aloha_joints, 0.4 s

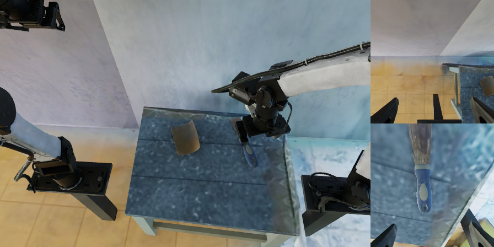R joints 56 100 56 -49 2 39, 158 -153 424, 0 -4 -100, 29 -96 4, 92. L joints 12 78 98 -84 7 11, 279 421 716, 47 -2 -88, -1 -100 2, 92. Camera -257 -3 1119, 55 9 -83, 9 -99 -5
[0.214, 1.360, 1.716, -1.462, 0.127, 0.194, 1.00, 0.974, 1.746, 0.984, -0.848, 0.029, 0.683, 1.00]

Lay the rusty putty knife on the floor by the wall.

[0.214, 1.360, 1.716, -1.462, 0.127, 0.194, 1.00, 0.994, 1.772, 1.007, -0.825, 0.011, 0.696, 1.00]
